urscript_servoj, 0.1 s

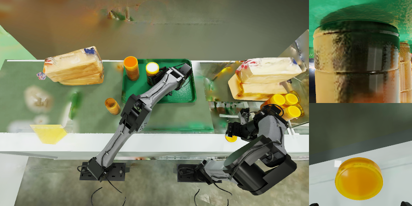R joints -46 90 58 -59 2 -32, 173 -412 50, -4 2 -100, -24 -97 -1, 82. L joints -40 151 139 -70 -58 101, 495 0 82, 61 60 -52, -69 73 4, 61. Camera 19 -2 813, 39 -1 -92, 2 -100 2
servoj([-0.8109, 1.5736, 1.0086, -1.0321, 0.0285, -0.5647]) # right
rq_move(28) # right
servoj([-0.7017, 2.6391, 2.4318, -1.2263, -1.0118, 1.7606]) # left
rq_move(86) # left

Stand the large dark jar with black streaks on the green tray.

servoj([-0.8212, 1.5585, 1.0235, -1.0312, 0.0102, -0.5584]) # right
rq_move(25) # right
servoj([-0.7091, 2.6383, 2.3790, -1.1366, -1.0908, 1.7706]) # left
rq_move(200) # left
